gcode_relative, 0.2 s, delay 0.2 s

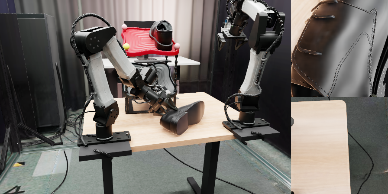R 277 -360 325, 51 -3 -86, -3 -100 1, 94. L 73 14 73, -25 -78 -57, -49 -41 77, 49. Camera -755 315 424, 93 -21 -31, -22 -98 0

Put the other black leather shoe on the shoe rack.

T2 G91 G1 X0.4 Y-0.3 Z-0.5 A0.1 B0.0 C0.4 S8.8
